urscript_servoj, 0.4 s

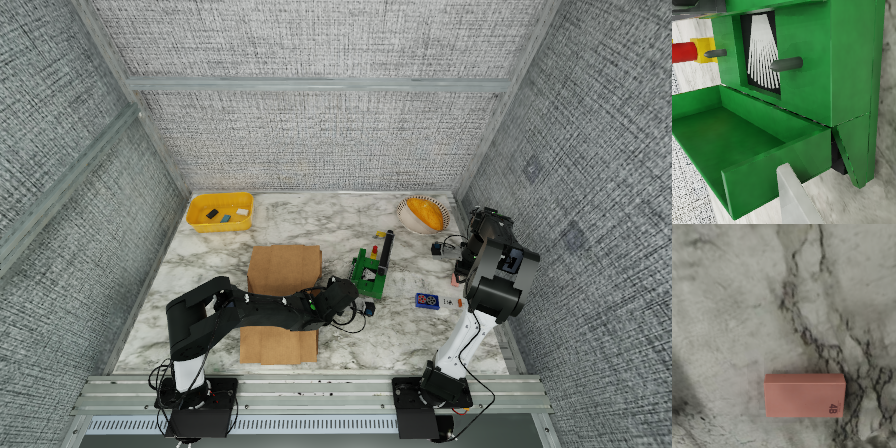R joints -26 114 85 -63 0 -93, 331 -461 65, -2 0 -100, 93 -37 -2, 61. L joints -64 110 60 7 -32 63, 282 -83 75, 74 -33 -59, -54 24 -81, 0. Camera -125 -52 873, 63 -1 -78, 0 -100 0
servoj([-0.4494, 1.9859, 1.4891, -1.0910, -0.0062, -1.6306]) # right
rq_move(88) # right
servoj([-1.1213, 1.9265, 1.0503, 0.1135, -0.5561, 1.1055]) # left
rq_move(255) # left

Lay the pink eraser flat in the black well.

servoj([-0.4576, 1.9853, 1.4927, -1.0795, -0.0009, -1.6323]) # right
rq_move(84) # right
